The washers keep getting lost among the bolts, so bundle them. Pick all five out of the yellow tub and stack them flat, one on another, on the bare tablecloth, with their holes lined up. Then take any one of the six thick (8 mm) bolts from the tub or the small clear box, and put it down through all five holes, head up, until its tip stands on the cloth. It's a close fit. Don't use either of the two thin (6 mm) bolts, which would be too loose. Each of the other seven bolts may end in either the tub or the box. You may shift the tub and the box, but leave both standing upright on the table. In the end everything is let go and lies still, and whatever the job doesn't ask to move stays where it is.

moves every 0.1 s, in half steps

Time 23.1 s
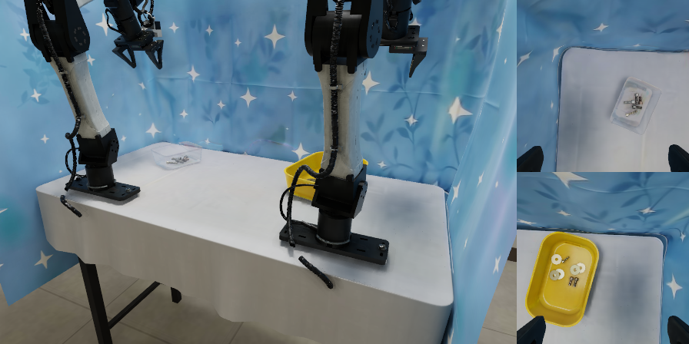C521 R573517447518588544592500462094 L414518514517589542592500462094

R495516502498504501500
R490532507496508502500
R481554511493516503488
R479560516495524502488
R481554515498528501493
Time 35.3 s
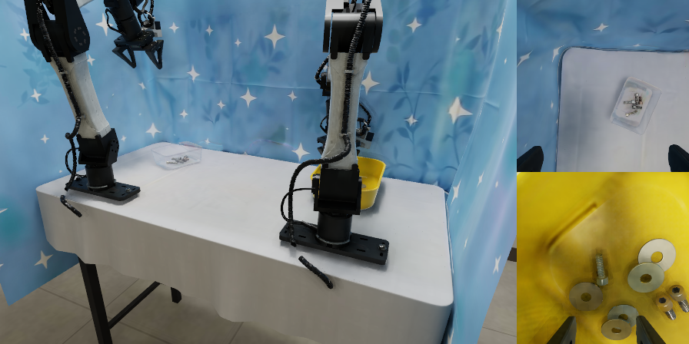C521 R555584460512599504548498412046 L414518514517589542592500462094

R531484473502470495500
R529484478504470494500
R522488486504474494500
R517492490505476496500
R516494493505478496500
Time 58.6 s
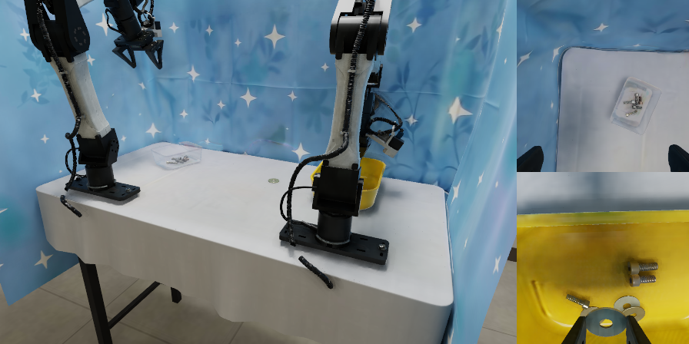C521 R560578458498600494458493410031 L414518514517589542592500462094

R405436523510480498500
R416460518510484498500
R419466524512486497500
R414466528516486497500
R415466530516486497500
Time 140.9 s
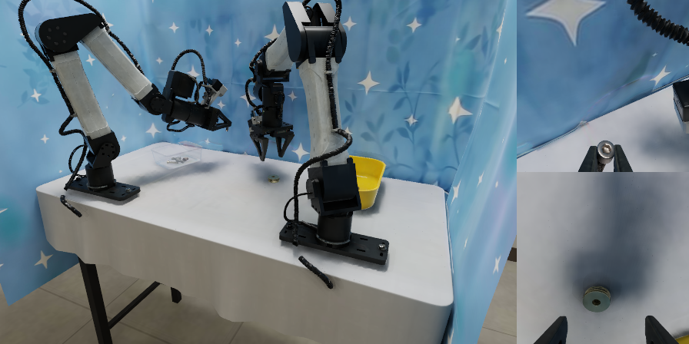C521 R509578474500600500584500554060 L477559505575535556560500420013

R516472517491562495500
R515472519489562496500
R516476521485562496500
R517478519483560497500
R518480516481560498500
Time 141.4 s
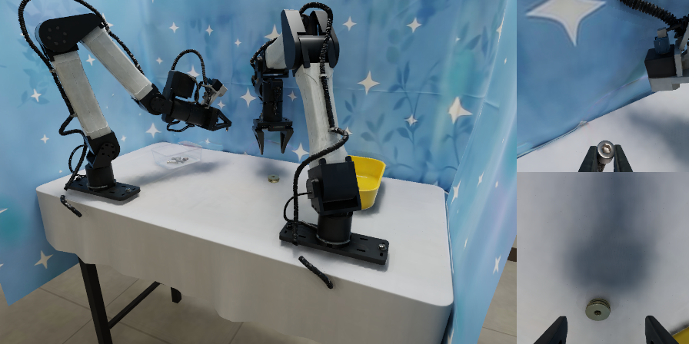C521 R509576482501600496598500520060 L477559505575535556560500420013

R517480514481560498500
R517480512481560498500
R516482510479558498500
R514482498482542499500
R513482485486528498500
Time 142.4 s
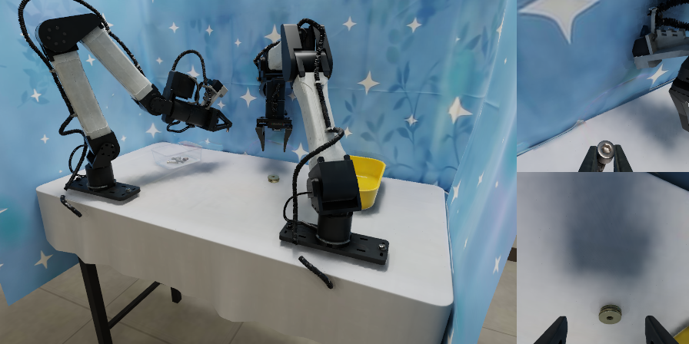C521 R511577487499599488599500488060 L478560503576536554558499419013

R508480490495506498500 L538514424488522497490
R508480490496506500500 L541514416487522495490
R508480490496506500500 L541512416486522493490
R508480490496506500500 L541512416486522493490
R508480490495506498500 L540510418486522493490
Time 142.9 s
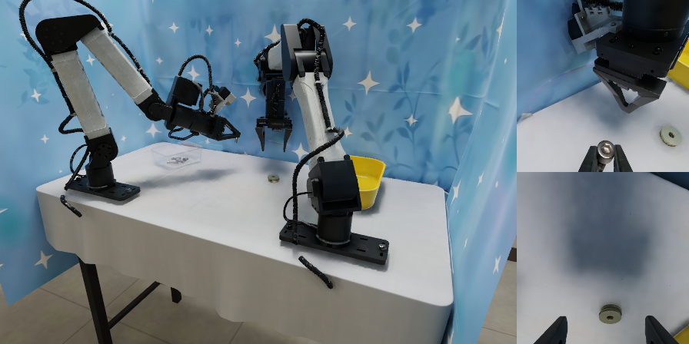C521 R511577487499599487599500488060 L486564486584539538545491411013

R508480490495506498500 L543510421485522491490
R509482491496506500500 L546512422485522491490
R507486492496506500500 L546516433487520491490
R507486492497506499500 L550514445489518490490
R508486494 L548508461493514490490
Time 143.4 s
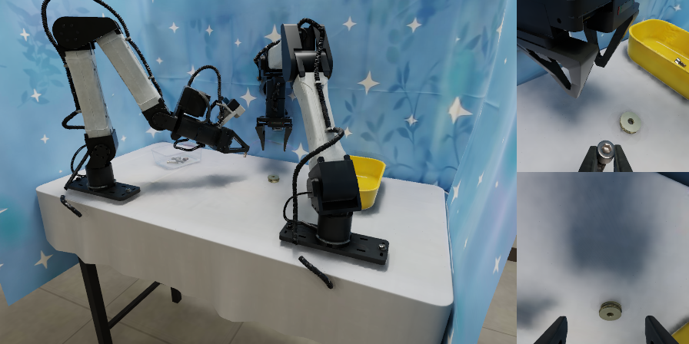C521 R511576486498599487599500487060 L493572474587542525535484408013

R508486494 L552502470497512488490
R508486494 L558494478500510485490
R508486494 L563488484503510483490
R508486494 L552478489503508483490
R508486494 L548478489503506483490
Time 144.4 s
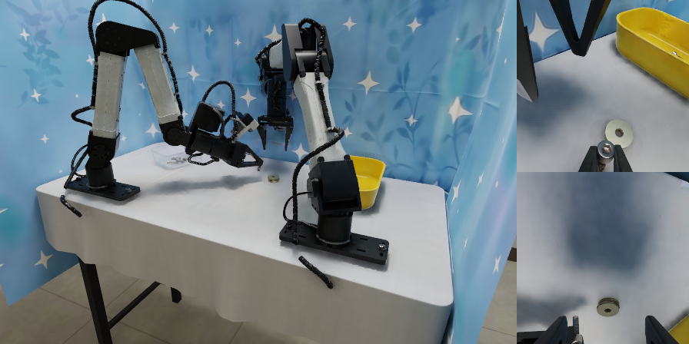C521 R512575486499599485599499485060 L502580471589540521530482406013

R500492500 L535484491502506490490
R500492500 L535486491502508490490
R500492500 L535488491502508490490
R500492500 L531486490501506493490
R500492500 L526482490503506492490
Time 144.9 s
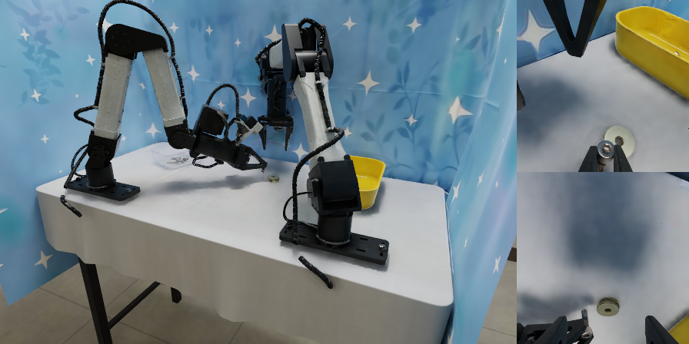C521 R512575485499599485599499485060 L505581471589540521530482406013

R500492500 L522478490503506492490
R500492500 L520480491501506493490
R500492500 L520482491501506493490
R501492502 L520482491501506493490
R501492502 L520482491501506493490
R501492502 L520482491501506493490
R500494500 L520482491501506493490
R501494502 L520484491502506495490
R500494500 L518484492502506495490
R501494502 L518484492502506495490
R500494500 L518484492502506495490
R500494500 L517484490502506495490
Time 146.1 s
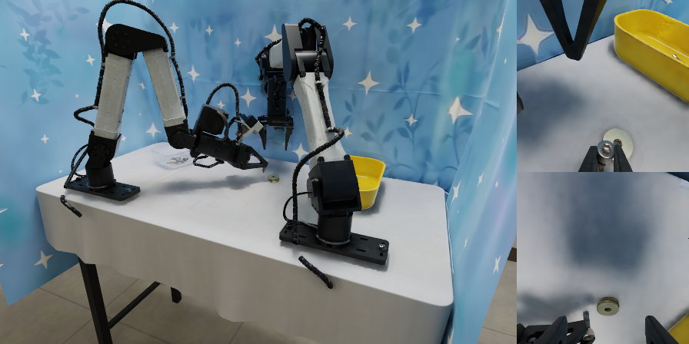C521 R512575485499599485599499485060 L506581471590539521529482406013

R501494502 L518484492502506495490
R500494500 L516486491502506495490
R501494502 L513490490500506496490
R501494502 L513490490500506496490
R500494500 L513490490500506496490
R501494502 L513490490501506497490
R501494502 L513490490500506496490
R501494502 L511492491501504497490
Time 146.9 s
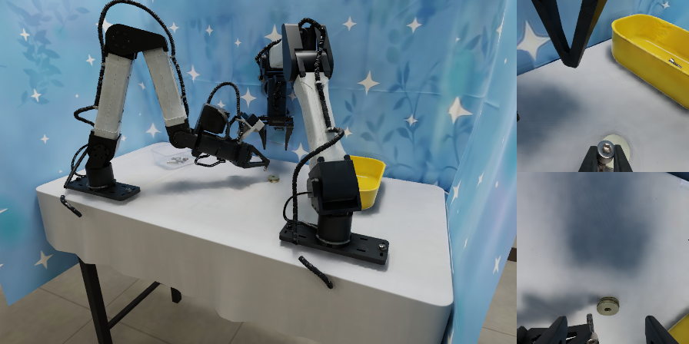C521 R512575485499599485599499485060 L507579471591537520529482406013

R501494502 L509494491
R501494502 L508494494
R500494500 L507494497
R500496500 L507494497
R500496500 L507494497
R500496500 L507494497
R500496500 L507494497
R500496500 L507494497
R500496500 L505496498
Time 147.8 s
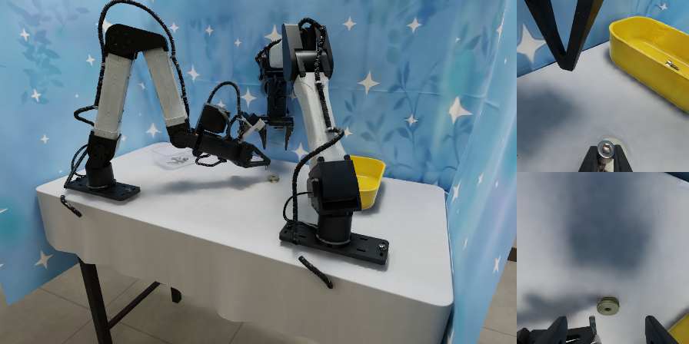C521 R512575486499599485599499485060 L507579470591536520528482406013

L503500497
L500502496
L500502496
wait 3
R508496499500514500500 L505502496499502498490
R517496494500528500500 L507506497500502496490
R525498491500540500500 L511506495
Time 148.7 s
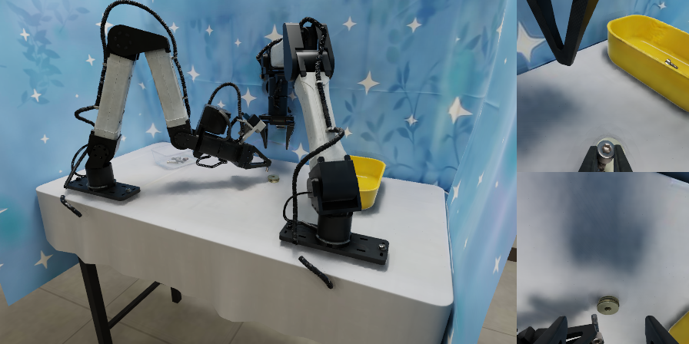C521 R513574485498599486598499478060 L508580470591537519527482406013

R527502488498548501500 L514502496501502493490
R525506491501552502500 L516494497502502490490
R521510493503552501500 L516492497501500488490
R519512494503554503500 L514494498501500488490
R515510495505554502500 L514494498500500489490
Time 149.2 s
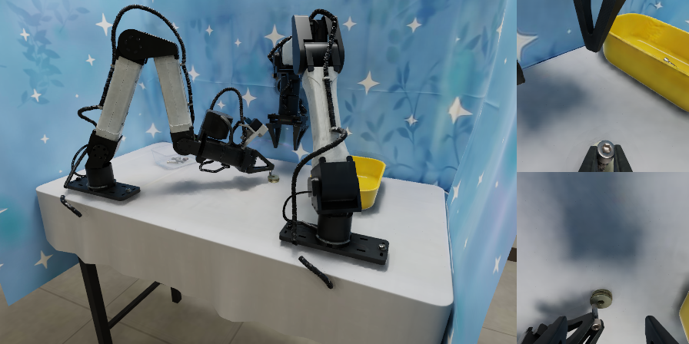C521 R519573481495599485586497449060 L510582468592534518525481405013

R515510495505554502500 L512490501500500491490
R515510495505554502500 L508488503500498491490
R515510493505554502500 L503490501499498494490
R514510492505554502500 L503492501
R505510498505540502500 L501496502
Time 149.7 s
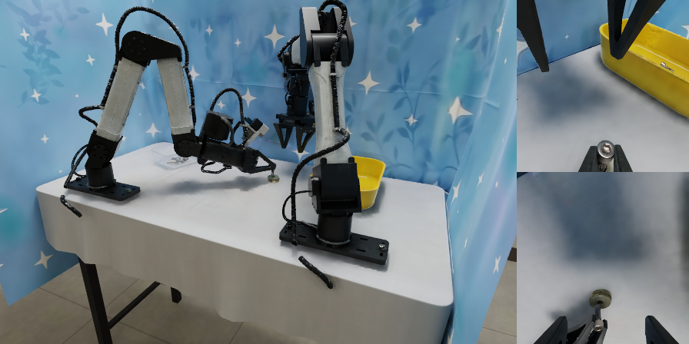C521 R524573477491599488565497424060 L511581468593532518524481405013

R504512500505536502500 L502496504
R503512501503534503500 L502496504
R506514495503534503500 L502496504
R506512493503536503500 L499496503
R506510493503536503500 L499496503
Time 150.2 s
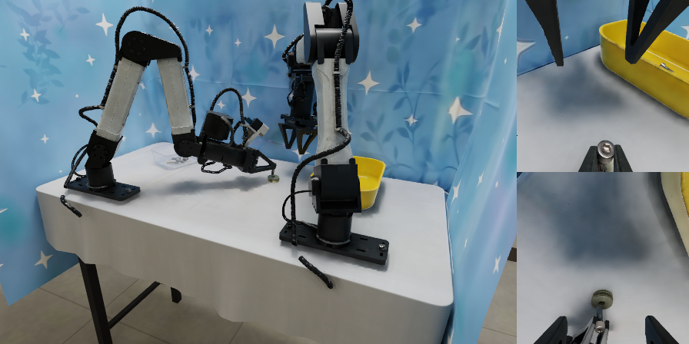C521 R525573475489599491549497413060 L511581468593531518524481405013

R504510494503536503500 L499496503
R502512499503526503500
R500514504503516501500
R497514508503508501500
R497514508
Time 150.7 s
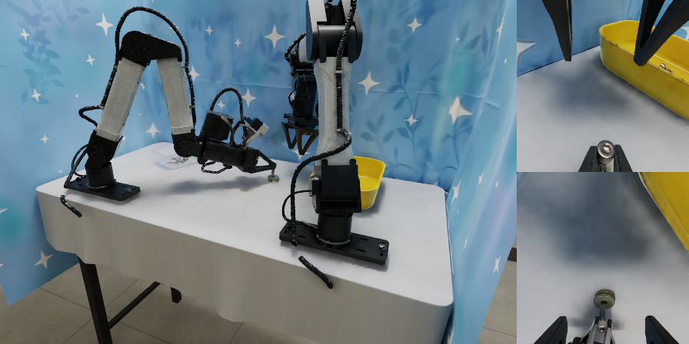C521 R526572474488599493537498407060 L512581468593531518524481405013

R498514505
R498514505
R498514505
R498514505
R498514505
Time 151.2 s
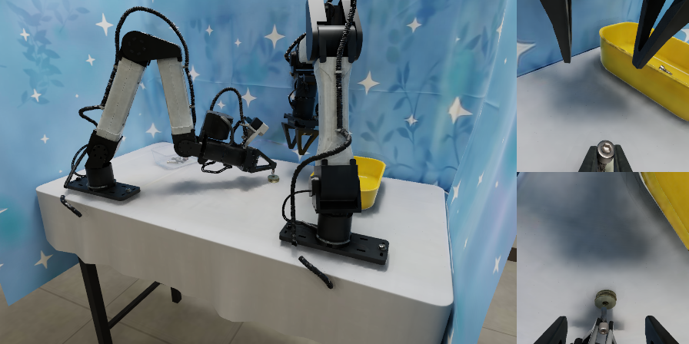C521 R526572474488599493537498407060 L512581468594531518524480405013

R497512503
R497510503
R498506501
R498506501
R497506499
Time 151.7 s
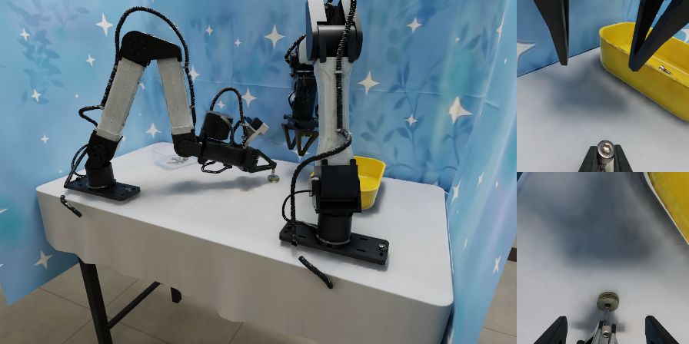C521 R526573475488599494536499407060 L512581468594531518524480405013

R499506498
R499506498
R499504498
R499504498
R499504498
R499504498
R499504498
R499504498 L498504501497500499490
R499504498 L498504501494498501490
R499504498 L498506501491498500490
R499504498 L498508501488496499490
R499504498 L497512499489498500490
L497516499491498500490
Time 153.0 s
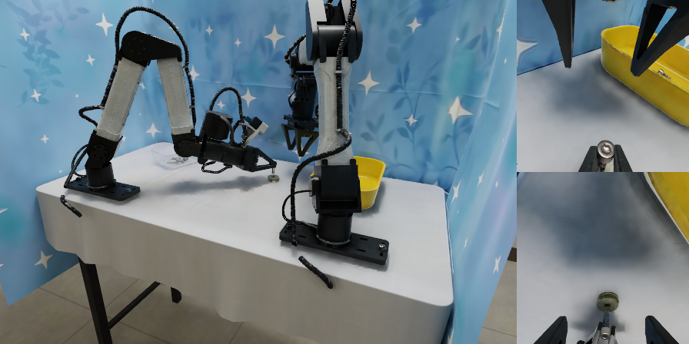C521 R526574474488599494536499407060 L512580468594530518526476406013

L497520499
L497524499
L497524499
L497522499
L497518499
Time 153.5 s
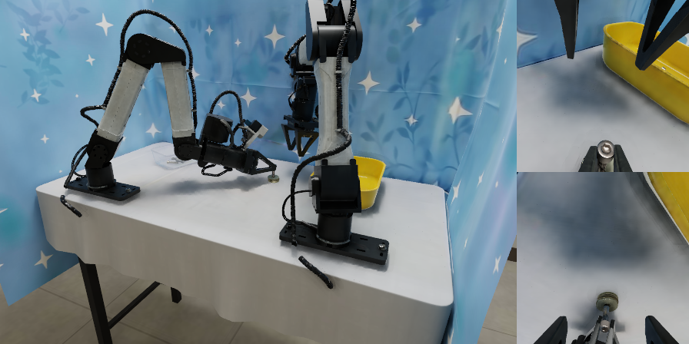C521 R526574474488599494536499407060 L512583468594530518526474407013

L497514499
L497512499
L497512499
L497512499
L497508499
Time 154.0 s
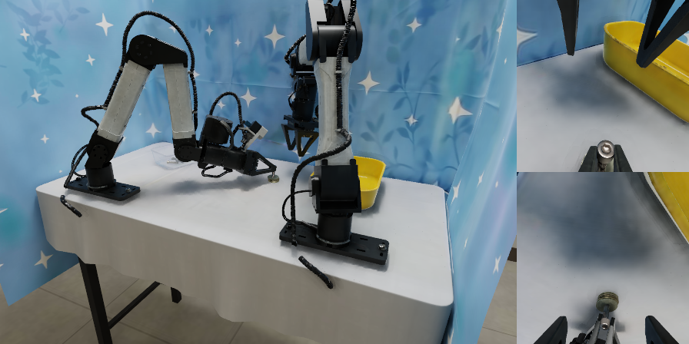C521 R526574474488599494536499407060 L512583468594530518526474407012

L497506499
L497508499
L498506501
L497506499
L500506500
L497506499
L497506499
L498506501
L500506500
L499508498500500500490
L499508498
L499508498501500497490
L499506498500500496490
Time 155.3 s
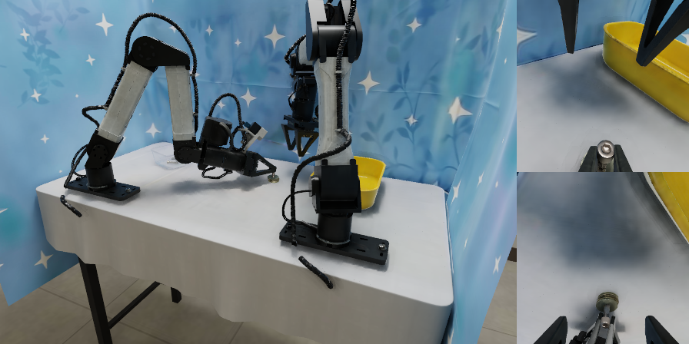C521 R526574474488599494536499407060 L512584468594528518526473407012

L499506498
L499508498500500496490
L500508500
L500510500501500497490
L500506500502500495490
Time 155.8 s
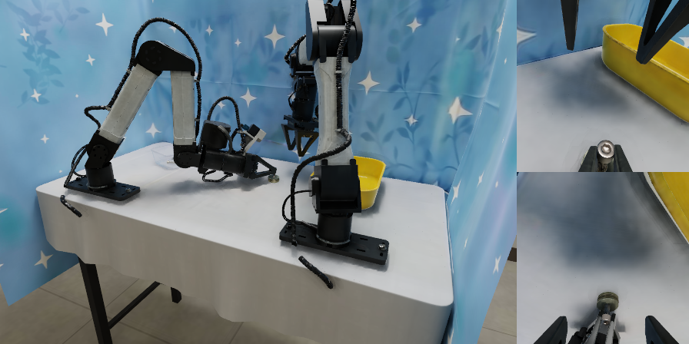C521 R526574474488599494536499407060 L512585468595525518525473407012

L500506500
hold
hold
hold
hold
L500502500
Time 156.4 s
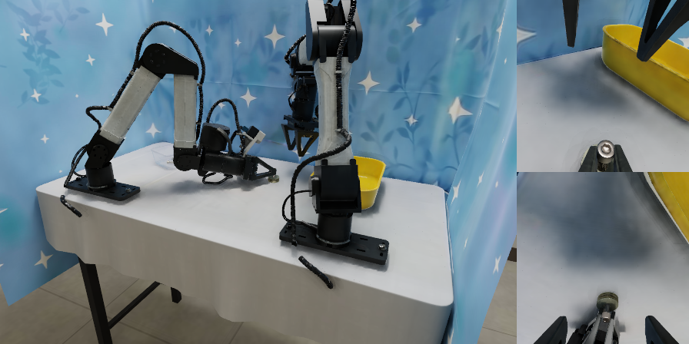C521 R526574474488599494536499407060 L512585468596523518524473407012

L498504501
L498506501503500501490
L498506501
L498506501
L498506501
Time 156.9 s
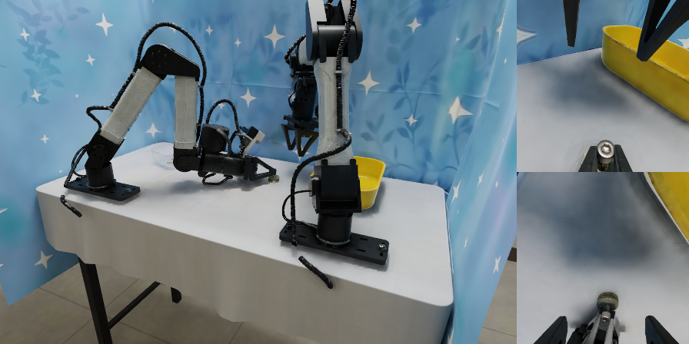C521 R526574474488599494536499407060 L512586468596523518524473407012

L498506501
L498506501
L498506501
L498506501
L498506501
L498506501
L498506501
L498506501
L498506501
L498504501
L498506501
L497506499505502502490
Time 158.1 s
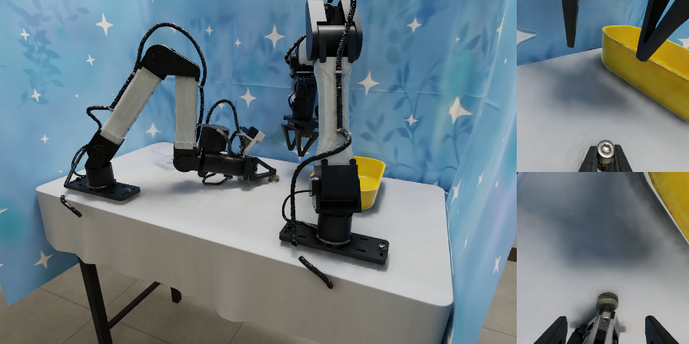C521 R526574474488599494536499407060 L512586468596522518524473407012

L497506499511502504490
L499504498513504505490
L498506496513504505490
L498506496513504505490
L498506496513504505490
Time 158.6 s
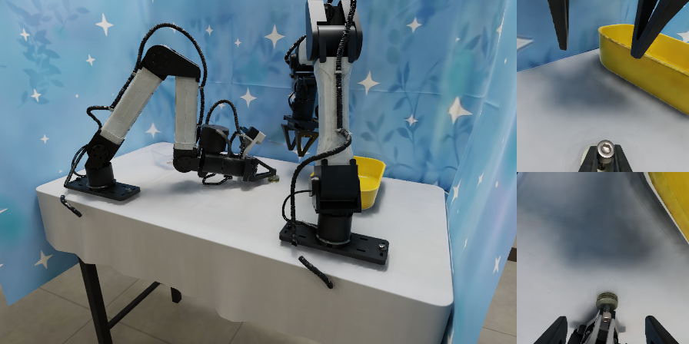C521 R526574474488599494536499407060 L512586468596522518522481404012

L498506496511504504490
L499506498506502504490
L499504498
L499504498
L499506498
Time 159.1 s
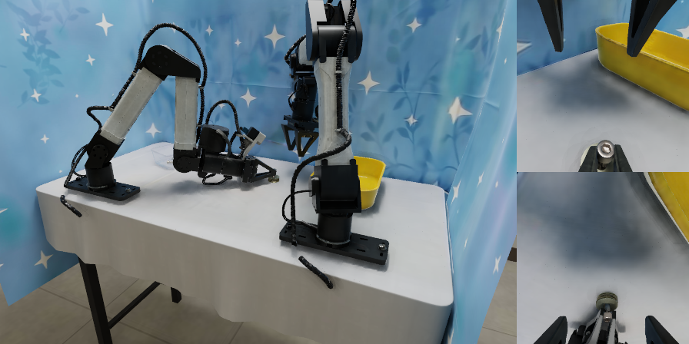C521 R526574474488599494536499407060 L512586468596522518521485404012

L499504498
L499504498
L499504498
L499504498
L499506498
L499504498
L499504498
L499504498
L499504498499500503530
L499504498499500503530
L499504498499500503522
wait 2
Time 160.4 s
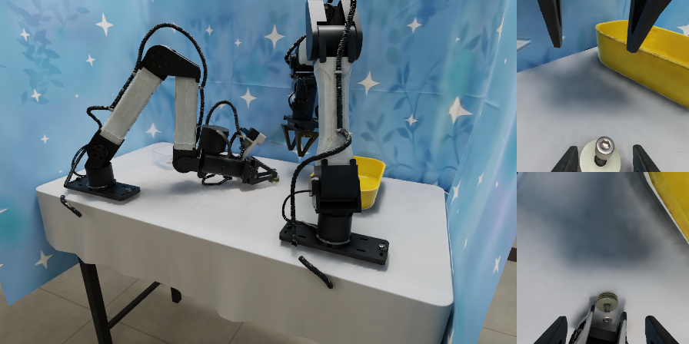C521 R526574474488599494536499407060 L511586467596523518522485404041

hold
L510486502502500495500
L520472504501500488500
L531452506502500481500
L544434509504500474500
L548426509505500472500
L546424510506500471500
L532438507504500476500
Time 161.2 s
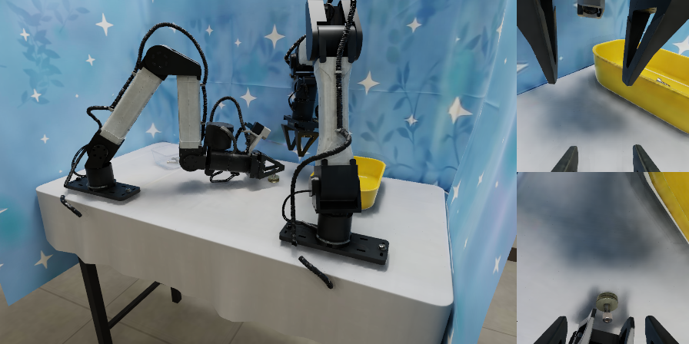C521 R526574474488599494536499407060 L517581468597515518520485403041

L522450505503500479500
L515458504503500483500
L515460504503500483500
L512462503502500484500
L512462503503500483500
L513462505502500484500
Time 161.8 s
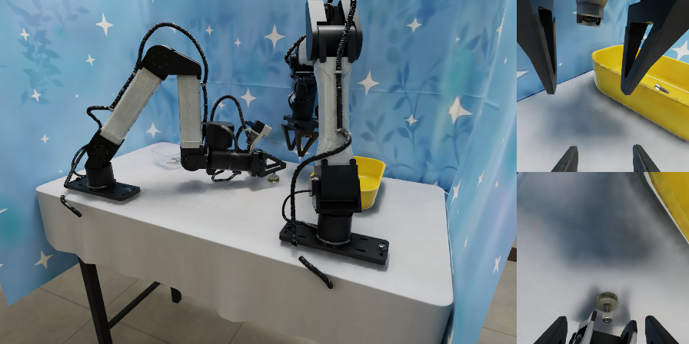C521 R526574474488599494536499407060 L518579468597514518520485403041

L512462503502500486500
L512464503502500486500
L512464503502500486500
L512464503502500486500
L512464503502500486500
L512464503502500486500
L512466503502500486500
L508474503501500488500
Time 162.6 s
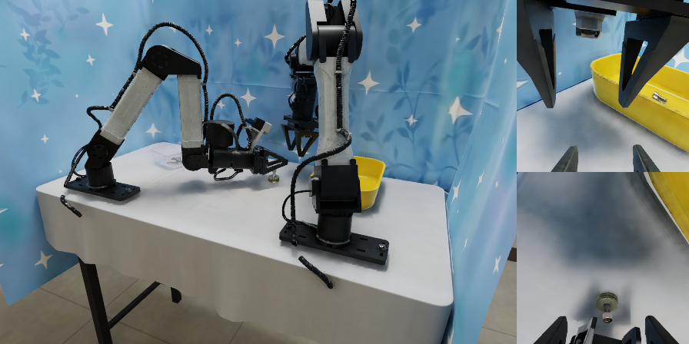C521 R526574474488599494536499407060 L519576469598509518520485403041

L505484502501500493500
L503492501
L503494501
L501496502
L503496501
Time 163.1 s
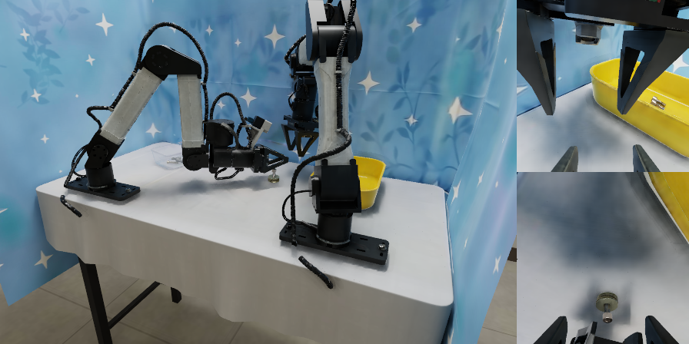C521 R526574474488599494536499407060 L519575469598508518519485403041

L501496502
L501496502
L501496502
hold
L501496502
